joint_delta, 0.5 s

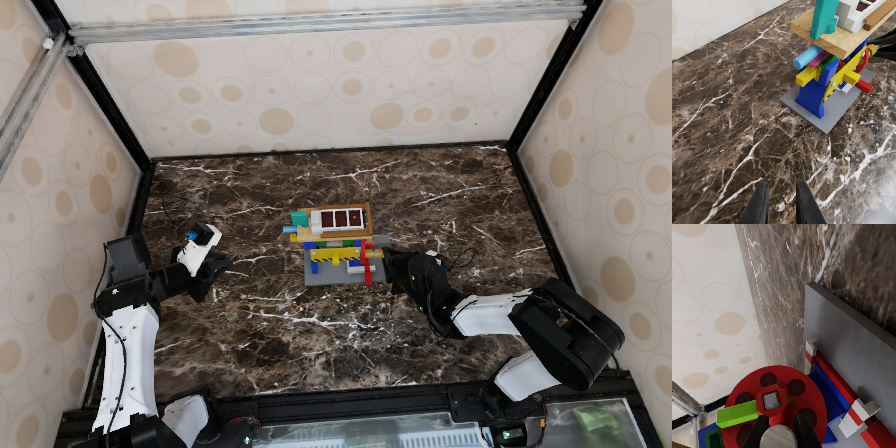R joints 36 88 22 42 13 108, 332 -108 87, 85 35 -40, -45 7 -89, 15. L joints 16 62 47 -40 50 48, 278 253 201, 57 -63 -53, -74 -67 0, 19. Camera -113 46 927, 54 -4 -84, -7 -100 0

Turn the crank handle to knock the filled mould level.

R513470509432460494498
